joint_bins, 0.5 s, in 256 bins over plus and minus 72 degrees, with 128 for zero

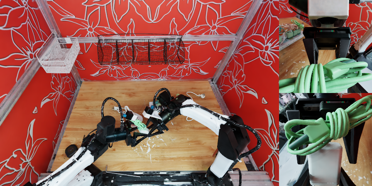R joints 39 101 81 -59 -66 -53, 181 28 214, -49 77 -41, 86 33 -40, 45. L joints -31 48 28 0 39 -11, 179 57 227, 27 -93 -26, -85 -35 39, 75. Camera -134 63 880, 65 1 -76, -1 -100 -1

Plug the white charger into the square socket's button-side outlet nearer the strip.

128 128 128 128 128 128 0 128 128 128 128 129 128 0
